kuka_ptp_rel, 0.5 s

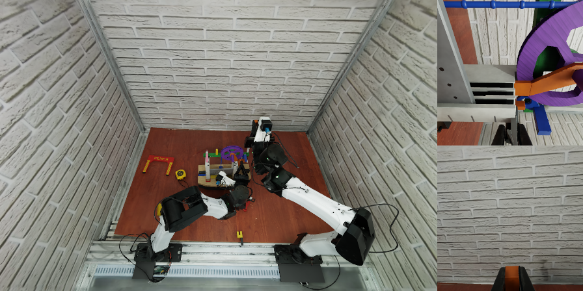R joints 43 80 66 29 40 -9, 386 -94 430, 98 5 19, 5 -100 -1, 13. L joints -64 116 56 60 -56 -90, 337 -63 178, 99 -13 0, 1 1 100, 13. Camera -107 56 915, 62 -1 -79, 1 -100 2

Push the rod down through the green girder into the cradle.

R: PTP_REL {A1 -0.32, A2 0.73, A3 -2.08, A4 2.00, A5 -0.30, A6 0.34}
R: GRIP(0.0)
L: GRIP(0.0)
